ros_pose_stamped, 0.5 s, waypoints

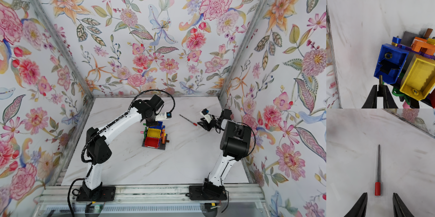R 438 -336 73, 56 61 -56, 75 -66 4, 39. L 373 -5 186, 39 -11 -91, -92 -9 -38, 11. Camera -120 -61 901, 64 0 -77, -1 -100 0
right_pose: {position: {x: 0.4378, y: -0.3364, z: 0.0726}, orientation: {x: -0.800, y: -0.375, z: -0.433, w: 0.177}}
right_gripper: {position: 0.0390}
left_pose: {position: {x: 0.3733, y: -0.0053, z: 0.1863}, orientation: {x: -0.716, y: 0.667, z: -0.184, w: 0.095}}
left_gripper: {position: 0.0106}

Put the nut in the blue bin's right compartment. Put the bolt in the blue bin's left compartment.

right_pose: {position: {x: 0.4277, y: -0.3419, z: 0.0484}, orientation: {x: -0.794, y: -0.362, z: -0.444, w: 0.204}}
right_gripper: {position: 0.0391}
left_pose: {position: {x: 0.3751, y: -0.0001, z: 0.1820}, orientation: {x: -0.720, y: 0.663, z: -0.173, w: 0.108}}
left_gripper: {position: 0.0000}
